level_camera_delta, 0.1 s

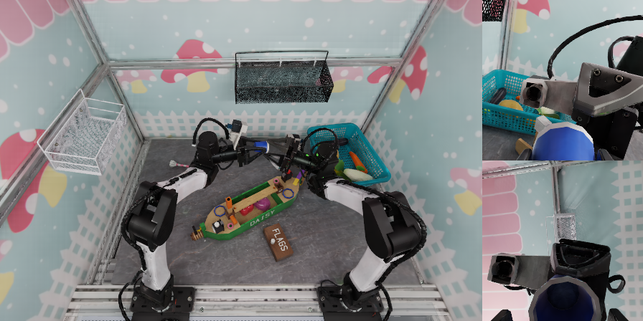R 94 588 527, -92 -10 37, -14 99 -9, 61. L 66 587 534, 98 -6 19, 17 -24 -95, 40. Camera 886, 0 78 63, 100 0 0

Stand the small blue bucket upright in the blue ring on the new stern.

R493502506499501499501 L500500500500500500460
